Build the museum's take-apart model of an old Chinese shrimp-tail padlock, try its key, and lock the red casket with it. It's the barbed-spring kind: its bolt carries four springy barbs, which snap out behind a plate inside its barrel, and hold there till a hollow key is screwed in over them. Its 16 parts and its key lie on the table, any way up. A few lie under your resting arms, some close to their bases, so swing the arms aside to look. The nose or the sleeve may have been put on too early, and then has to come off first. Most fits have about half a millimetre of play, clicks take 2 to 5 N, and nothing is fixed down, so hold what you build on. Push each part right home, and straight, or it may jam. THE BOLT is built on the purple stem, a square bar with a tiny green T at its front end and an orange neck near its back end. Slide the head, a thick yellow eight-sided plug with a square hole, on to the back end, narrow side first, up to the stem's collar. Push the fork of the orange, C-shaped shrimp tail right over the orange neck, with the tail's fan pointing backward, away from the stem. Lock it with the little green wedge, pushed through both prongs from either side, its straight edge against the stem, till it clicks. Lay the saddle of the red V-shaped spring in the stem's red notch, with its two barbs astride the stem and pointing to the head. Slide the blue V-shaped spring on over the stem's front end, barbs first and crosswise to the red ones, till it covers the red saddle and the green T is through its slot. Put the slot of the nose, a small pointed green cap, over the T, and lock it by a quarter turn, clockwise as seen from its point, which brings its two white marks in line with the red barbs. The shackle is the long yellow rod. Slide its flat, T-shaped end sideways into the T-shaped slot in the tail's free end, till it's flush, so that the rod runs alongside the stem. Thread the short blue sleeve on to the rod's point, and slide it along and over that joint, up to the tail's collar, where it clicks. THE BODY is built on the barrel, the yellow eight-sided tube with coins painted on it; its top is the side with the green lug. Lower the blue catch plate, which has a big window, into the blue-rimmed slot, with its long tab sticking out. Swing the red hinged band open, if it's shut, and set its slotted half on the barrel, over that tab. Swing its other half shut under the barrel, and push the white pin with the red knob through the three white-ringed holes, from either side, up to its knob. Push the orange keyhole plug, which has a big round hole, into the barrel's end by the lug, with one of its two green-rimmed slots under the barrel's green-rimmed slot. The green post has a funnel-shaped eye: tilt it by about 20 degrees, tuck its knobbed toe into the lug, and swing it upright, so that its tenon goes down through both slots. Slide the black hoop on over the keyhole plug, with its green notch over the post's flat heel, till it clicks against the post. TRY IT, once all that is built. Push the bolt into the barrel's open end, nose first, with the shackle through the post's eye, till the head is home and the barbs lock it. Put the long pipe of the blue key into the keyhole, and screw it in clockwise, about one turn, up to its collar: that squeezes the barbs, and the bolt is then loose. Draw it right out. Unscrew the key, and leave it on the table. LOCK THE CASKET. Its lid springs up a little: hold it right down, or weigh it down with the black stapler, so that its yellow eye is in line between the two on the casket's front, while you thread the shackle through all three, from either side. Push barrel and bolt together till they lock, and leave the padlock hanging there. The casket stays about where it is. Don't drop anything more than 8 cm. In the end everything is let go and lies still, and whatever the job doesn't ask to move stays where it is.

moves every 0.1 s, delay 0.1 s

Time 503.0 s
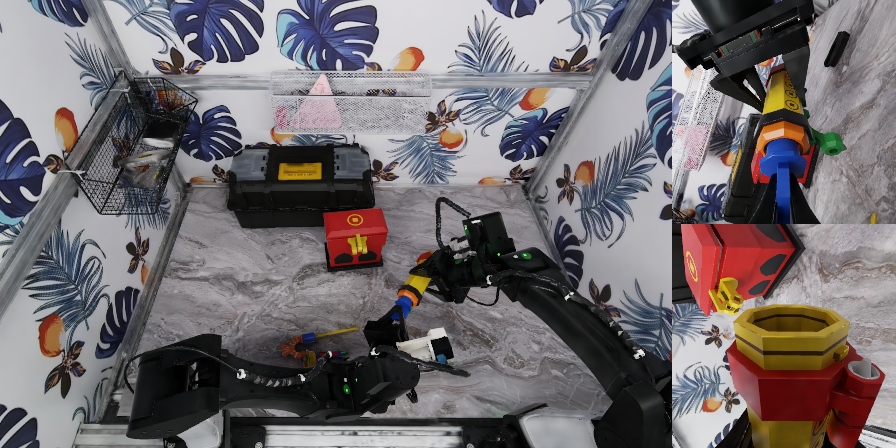C551 R542677355439572532556568453041 L529672336536520591536588467007

R497489505510501512490 L501493500476495460494
R497487506511501512490 L501492501475495459494
R496486506511501512490 L501491501475494459494
R496485506511501512490 L501490501475494459494
